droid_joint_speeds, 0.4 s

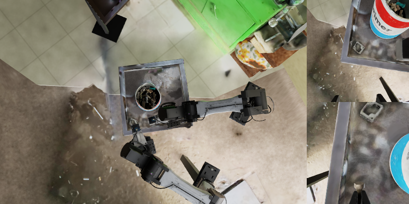R joints 36 103 69 -28 -7 -4, 333 45 70, 30 38 -88, 69 -72 -8, 6. L joints -3 95 93 -64 13 40, 383 172 213, 38 -24 -89, -69 -71 -11, 44. Camera 377 57 1426, 3 -5 -100, -87 -49 0

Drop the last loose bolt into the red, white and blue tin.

[-0.05, 0.04, 0.87, -0.86, 0.18, 0.09, 1.00, 0.00, 0.00, 0.00, 0.00, 0.00, 0.00, 0.53]
